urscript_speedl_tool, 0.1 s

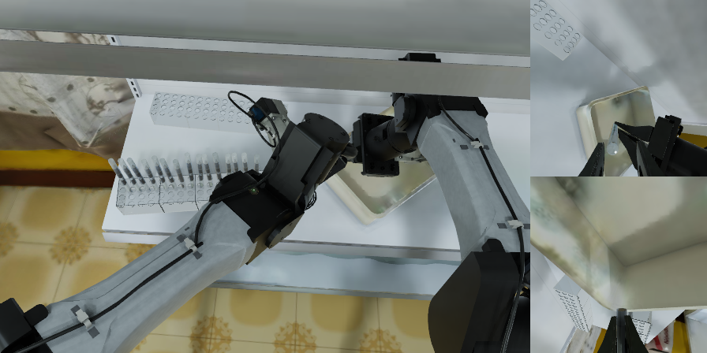R 161 596 348, -31 91 27, 1 28 -96, 9. L 87 513 319, 35 57 75, 67 -70 22, 29. Camera 711, 0 89 46, 100 0 0

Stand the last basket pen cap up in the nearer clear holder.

speedl(in_tool([0.000, 0.000, 0.000, 0.00, 0.00, 0.00]), a=5) # right
rq_move(251) # right
speedl(in_tool([0.002, 0.003, -0.001, 0.00, 0.00, 0.00]), a=5) # left
rq_move(177) # left
